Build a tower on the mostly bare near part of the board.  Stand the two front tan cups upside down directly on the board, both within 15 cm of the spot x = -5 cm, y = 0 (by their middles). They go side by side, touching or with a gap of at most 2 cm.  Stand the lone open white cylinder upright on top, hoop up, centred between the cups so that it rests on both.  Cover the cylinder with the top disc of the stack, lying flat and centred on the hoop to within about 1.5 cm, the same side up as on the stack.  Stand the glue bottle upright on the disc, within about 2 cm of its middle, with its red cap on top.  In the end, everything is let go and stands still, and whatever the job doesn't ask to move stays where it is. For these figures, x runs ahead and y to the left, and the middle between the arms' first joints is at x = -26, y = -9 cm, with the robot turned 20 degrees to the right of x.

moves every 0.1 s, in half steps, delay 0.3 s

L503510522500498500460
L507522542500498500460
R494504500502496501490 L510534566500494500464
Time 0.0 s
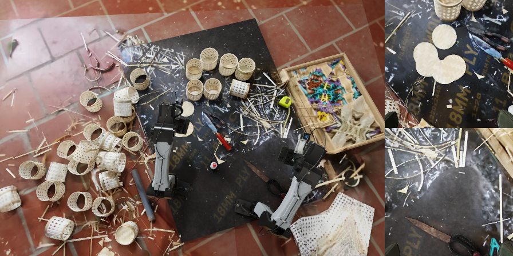C574 R611784300510589545596504471092 L480785340516588545595499468092

R487510500503490503490 L512542573498494499482
R483510501506486502495 L516542575498492499491
R482498503510486501500 L512530554498494499500
R474498502514480502500 L512530554498494499500
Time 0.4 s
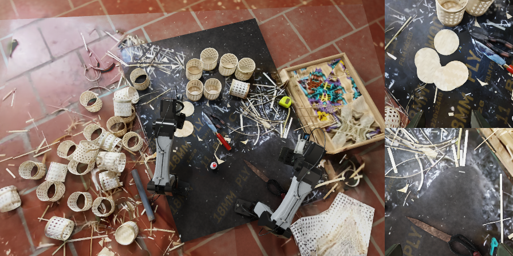C574 R611786299509590543596505471083 L480790349515588546595500469035

R466504501516474503500 L513528563500494500500
R458512501515468505500 L517532577502492501500
R466506501515472505500 L514520561503494499500
R463504503515470505500 L512510565507492498500
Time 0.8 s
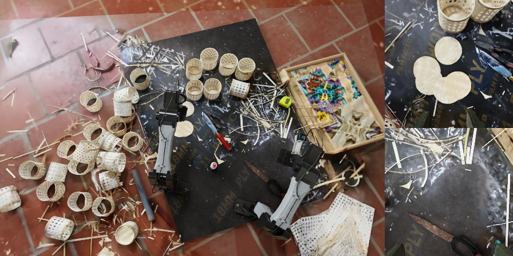C574 R608789299504589546597507479083 L482796359514589544596499471035

R461506504517470506500 L514502574511492499500
R457510503517466506500 L518510588511492499500
R465504503515472505500 L516510568506494500500
R463504503517470506500 L514510568507494498500
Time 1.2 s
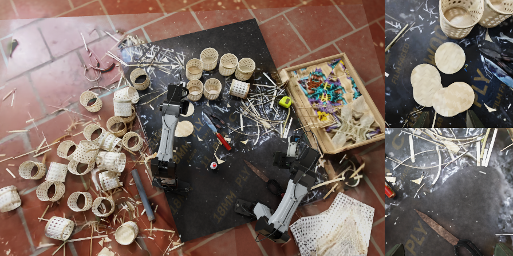C574 R603793299495587549599511492083 L484803368512590542597499474035

R461508504519468506500 L515504576509494499500
R457510503518466508500 L520510588509492499500
R465504503517472506500 L517508571507494498500
R463504505519470506500 L518514569507494498500
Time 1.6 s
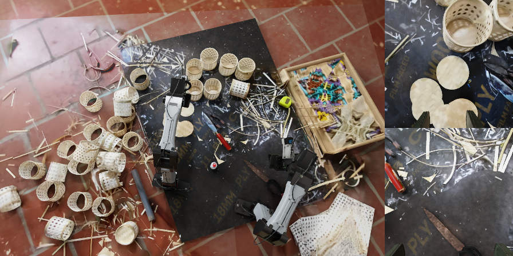C574 R598797298485584551599514506083 L485809379511590542597499477035

R459508503519468506500 L517510577509494499500
R453510502518464508500 L519514584511492499500
R444516503522456509500 L516532566509494499500
R436520502526450511500 L512540548507496498500
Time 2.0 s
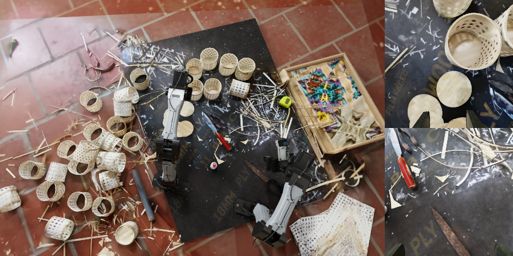C574 R593801298475581552597518520083 L487815389509590542598500479035

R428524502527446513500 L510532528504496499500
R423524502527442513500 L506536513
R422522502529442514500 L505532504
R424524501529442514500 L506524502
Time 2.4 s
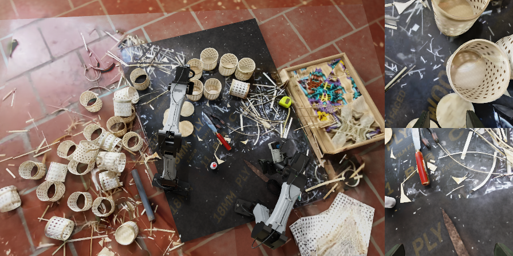C574 R587808297460577550590521539083 L488820398509589545598500481035

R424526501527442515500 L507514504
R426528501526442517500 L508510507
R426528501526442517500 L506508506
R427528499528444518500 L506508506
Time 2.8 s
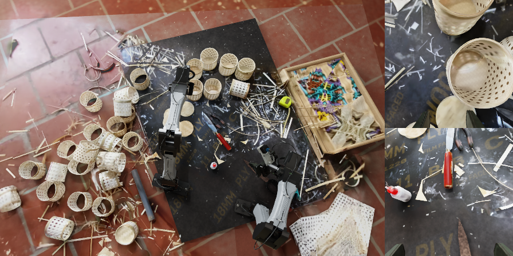C574 R577815297443569544574521564083 L488823397508589544598500481035

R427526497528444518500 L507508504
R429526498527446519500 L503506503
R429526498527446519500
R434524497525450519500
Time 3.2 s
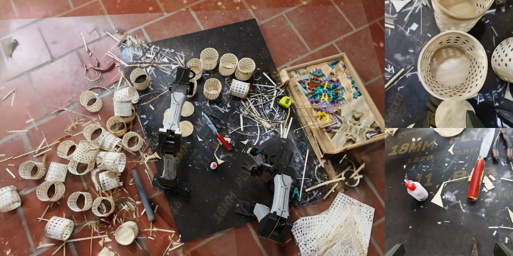C574 R567823297428562530552520583083 L489824398508589545598500482035

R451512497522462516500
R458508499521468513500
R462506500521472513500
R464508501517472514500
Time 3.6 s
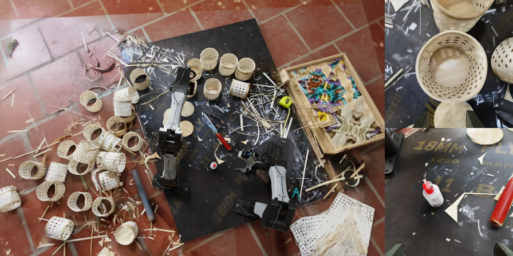C574 R558830296418555515528516595083 L489824398508589545598500482035

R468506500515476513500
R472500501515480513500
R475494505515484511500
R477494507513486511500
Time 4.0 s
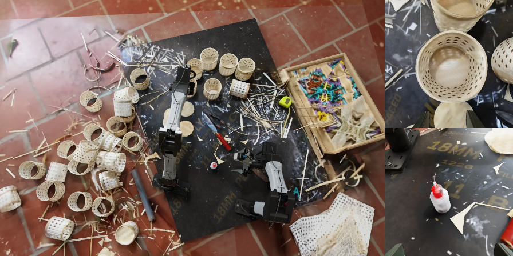C574 R553834296415552506515513598083 L489824398508589545598500482035

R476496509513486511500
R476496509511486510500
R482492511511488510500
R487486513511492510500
